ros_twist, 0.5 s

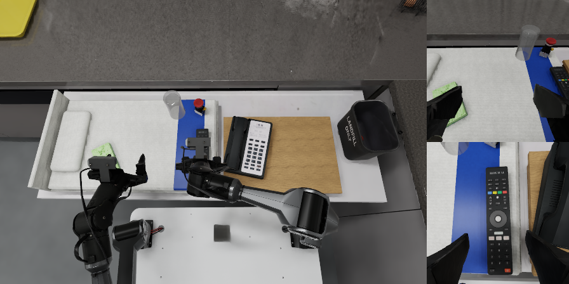R 221 58 156, 46 5 -89, 2 -100 -5, 75. L 213 283 241, 85 -3 -53, -4 -100 -1, 95. Camera 13 -9 933, 34 3 -94, -1 -100 -4

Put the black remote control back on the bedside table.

right_twist: {linear: {x: 0.003, y: 0.001, z: -0.081}, angular: {x: -0.06, y: 0.03, z: 0.01}}
right_gripper: {position: 0.076}
left_twist: {linear: {x: 0.000, y: 0.000, z: 0.000}, angular: {x: 0.00, y: 0.00, z: 0.00}}
left_gripper: {position: 0.095}
